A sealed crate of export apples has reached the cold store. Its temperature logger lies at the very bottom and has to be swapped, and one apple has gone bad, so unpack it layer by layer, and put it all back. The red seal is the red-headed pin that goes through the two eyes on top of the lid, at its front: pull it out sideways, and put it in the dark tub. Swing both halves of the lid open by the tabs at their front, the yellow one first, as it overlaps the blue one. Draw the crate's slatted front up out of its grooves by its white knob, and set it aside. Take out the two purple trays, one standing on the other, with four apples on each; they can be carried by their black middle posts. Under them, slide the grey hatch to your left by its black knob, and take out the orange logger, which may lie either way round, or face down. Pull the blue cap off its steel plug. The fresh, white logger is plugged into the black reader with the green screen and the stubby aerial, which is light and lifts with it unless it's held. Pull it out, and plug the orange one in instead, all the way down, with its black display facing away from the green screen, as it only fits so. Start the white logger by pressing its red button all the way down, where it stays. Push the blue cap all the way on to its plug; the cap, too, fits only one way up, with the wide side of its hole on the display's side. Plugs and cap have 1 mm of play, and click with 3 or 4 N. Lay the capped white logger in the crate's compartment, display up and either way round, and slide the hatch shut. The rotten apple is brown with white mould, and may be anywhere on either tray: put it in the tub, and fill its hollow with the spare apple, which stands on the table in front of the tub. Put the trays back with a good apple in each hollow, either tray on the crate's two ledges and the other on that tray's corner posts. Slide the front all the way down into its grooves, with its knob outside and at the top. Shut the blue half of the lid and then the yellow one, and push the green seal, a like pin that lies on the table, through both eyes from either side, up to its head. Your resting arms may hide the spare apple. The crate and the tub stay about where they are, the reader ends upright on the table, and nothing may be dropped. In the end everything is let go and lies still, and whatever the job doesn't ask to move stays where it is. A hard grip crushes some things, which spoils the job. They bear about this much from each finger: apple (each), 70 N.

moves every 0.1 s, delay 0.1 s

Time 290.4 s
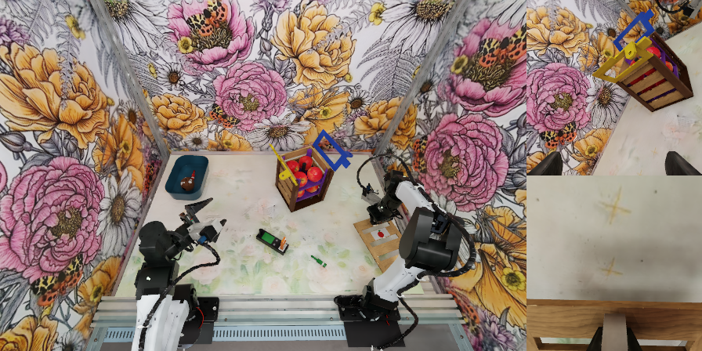C550 R611702360500600504595499533014 L467647338568505573546575452077

R454457507522495513500
R454461506520496514500
R454461507520496514500
R454458511522496514500
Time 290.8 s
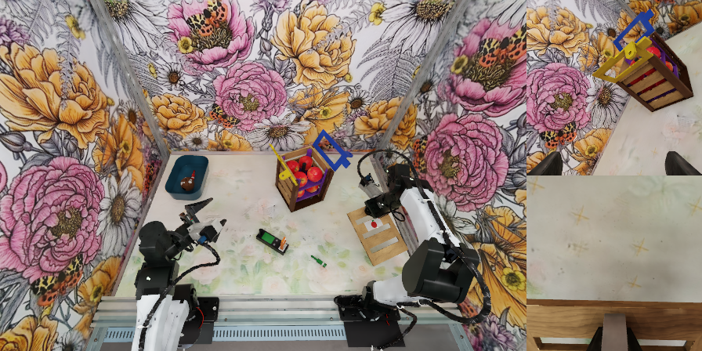C550 R599684361490595529592498538014 L467647338568505573546575452077

R455456514523496514500
R456455517524496514500
R456453520525497514500
R456450522526497515500
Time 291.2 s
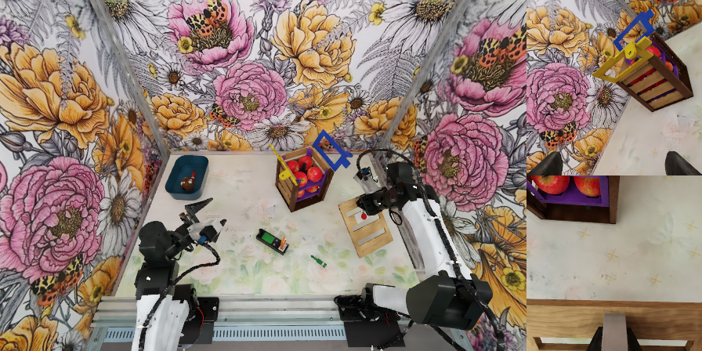C550 R586670362478585548590499543014 L467647338568505573546575452077

R456446525527498515500
R457443527528499515500
R456440529529500515500
R457436531530501515500
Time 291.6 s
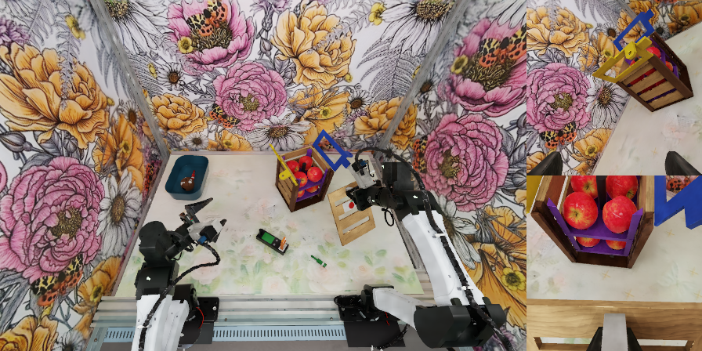C550 R570654364466567565588499548014 L467647338568505573546575452077

R459432533531503515500
R462428535532504515500
R468425538533505516500
R481438533527506513500
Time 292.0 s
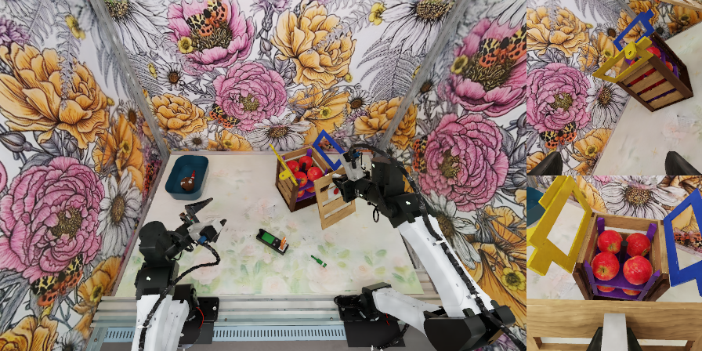C550 R557640369458548577587497549014 L467647338568505573546575452077

R485436536528506514500
R489435541529507516500
R489430547531507518500
R493442540528506516500
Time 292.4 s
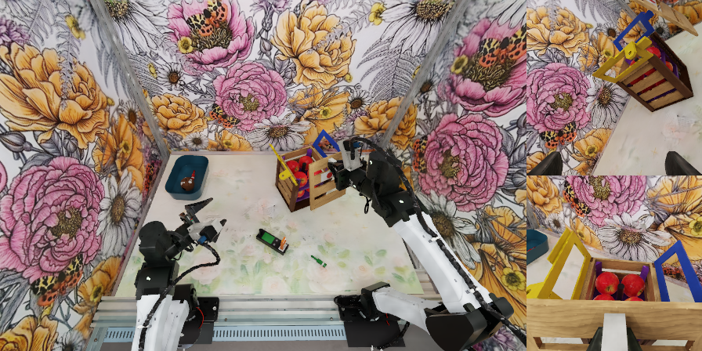C550 R554631376459532585589497545014 L467647338568505573546575452077

R495454529524504513500
R497465518520503510500
R497477515516502509500
R498486515513502508500
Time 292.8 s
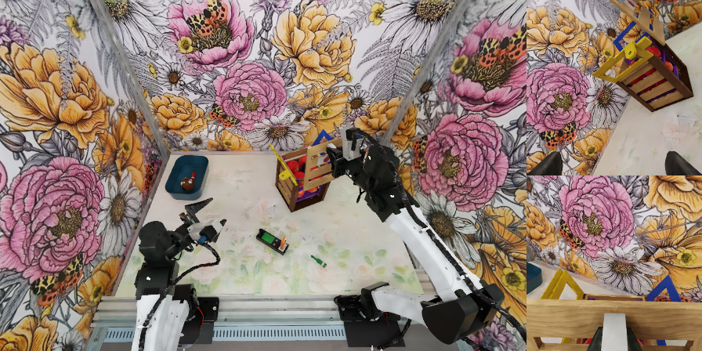C550 R553623383460515590591498541014 L467647338568505573546575452077

R497489514512502507500
R498487512511502506500
R498485511510501505500
R498484509510501505500
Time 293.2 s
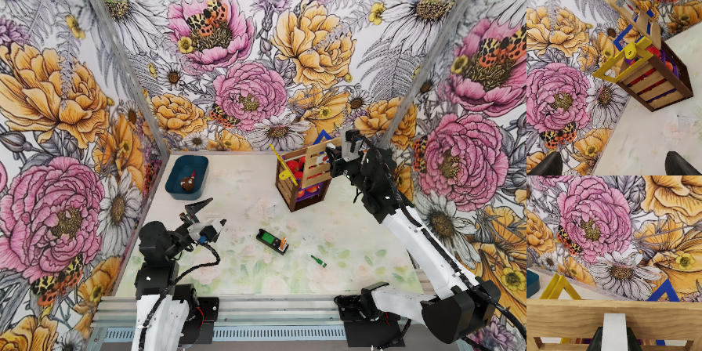C550 R553624385460512591592499540014 L467647338568505573546575452077

R498485509509501505500
R498487508508501505500
R498488508508501504500
R498489507507501504500
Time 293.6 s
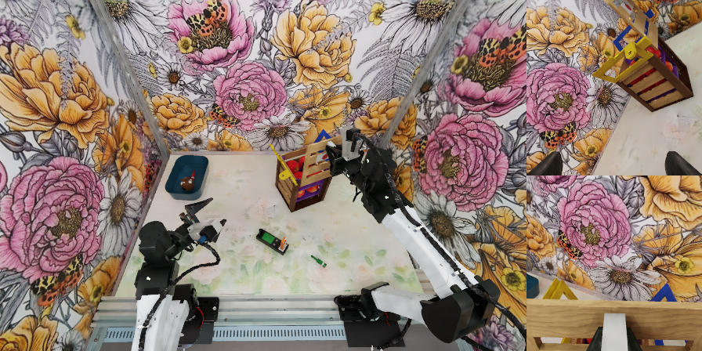C550 R553624386460510591592499540014 L467647338568505573546575452077

R498488505507500503500
R499486502507500503500
R499486500506500502500
R499489499504500501500
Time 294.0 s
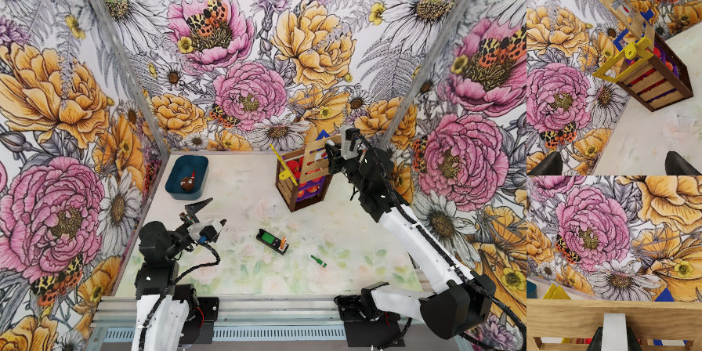C550 R553623387461506592592500539014 L467647338568505573546575452077

R499494499
R500497499
hold
hold
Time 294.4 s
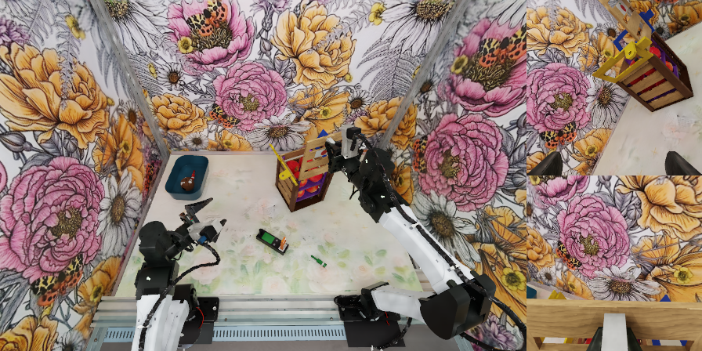C550 R552621387461503592592500539014 L467647338568505573546575452077

hold
R500501500
R500502501
R499504502499500499500
R499505503
R499507504498500499500
R498509504
R498509505497500499500
R498510505
R498508504
R498506502
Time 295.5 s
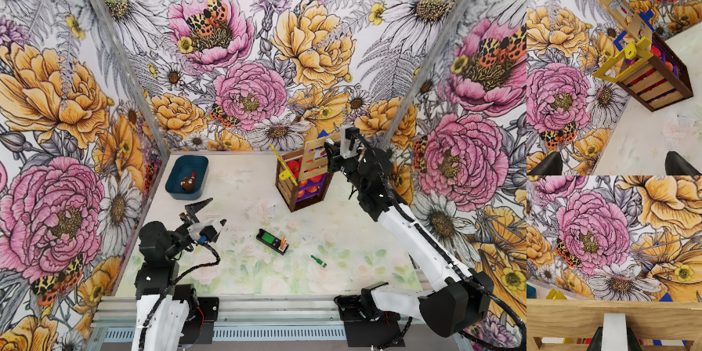C550 R552623388461505592592500539014 L467647338568505573546575452077

R499505501
R499504501
R499504501
R499505501
R499504501
R500504501
R500504501
R500503501
R500503501
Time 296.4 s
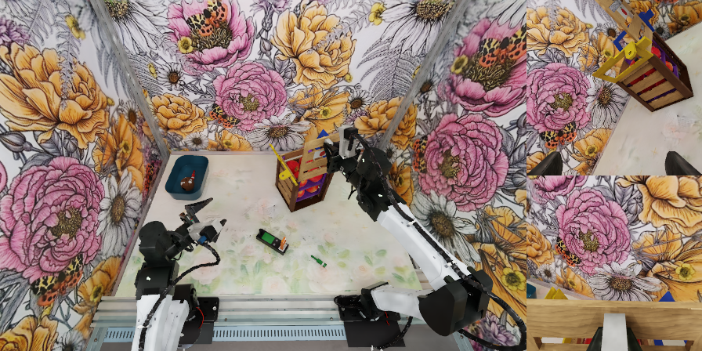C550 R551624389461506592592500539014 L467647338568505573546575452077

R500503500
R500502500
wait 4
R500503500
R500504500
R500503500
hold
hold
hold
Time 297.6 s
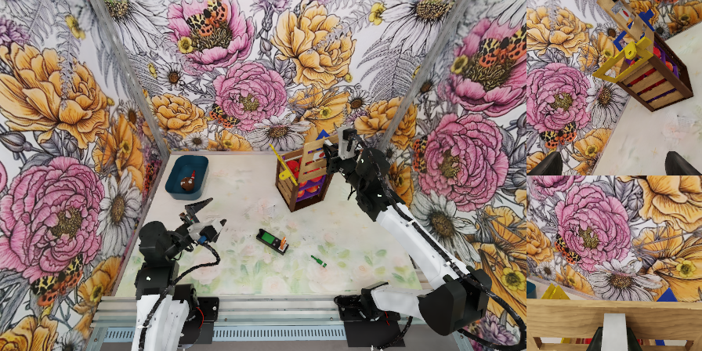C550 R551625389461507592592500539014 L467647338568505573546575452077

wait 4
R500501501499500500500
R500504503
R499507504498500499500
R499509505
R499507504
R500505502
R500503501
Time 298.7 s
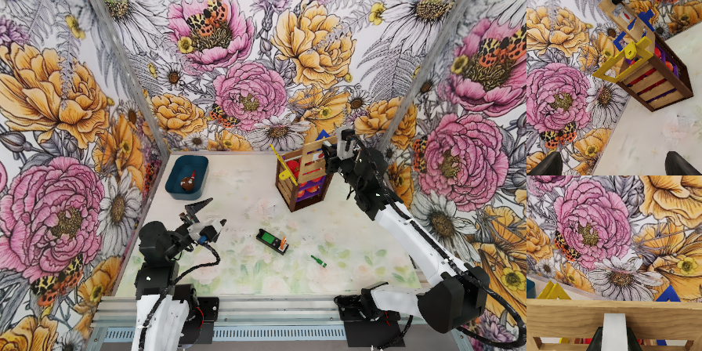C550 R551627390461508592592500539014 L467647338568505573546575452077

R500502501
hold
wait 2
R501506499501500500508
R501511498502500501500
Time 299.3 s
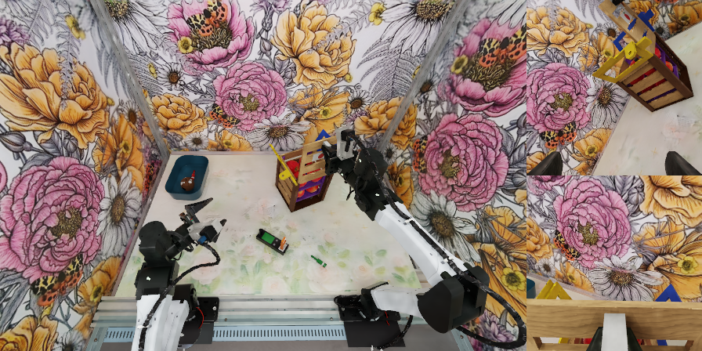C550 R551627390461509592592500539014 L467647338568505573546575452077

R502515497
R502512496504500501500
R502508496505500502500
R502506496505500502500
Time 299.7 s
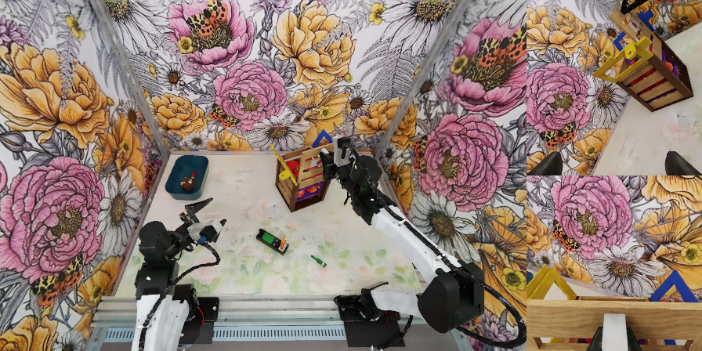C550 R551636390461510591592500539014 L467647338568505573546575452077

R502509496504500502500
R501512497503500501500
R501518497
R501521498
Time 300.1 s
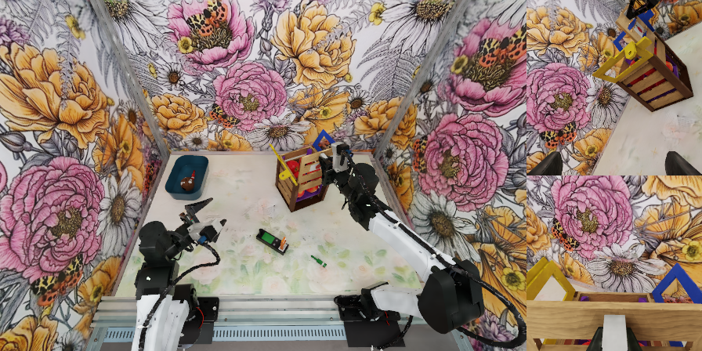C550 R551641390461508592592500539014 L467647338568505573546575452077

R501524499
R501527500
R500529500
R500528500503500501500
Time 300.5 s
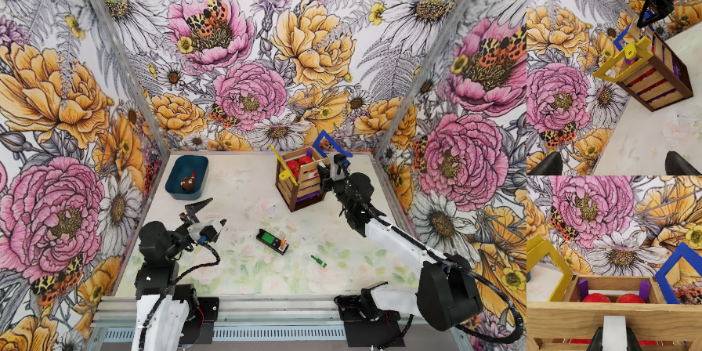C550 R552652389461509591592500539014 L467647338568505573546575452077

R500526501504500502500
R500525501504500502500
R500514501504500502500
R500509500505500502500
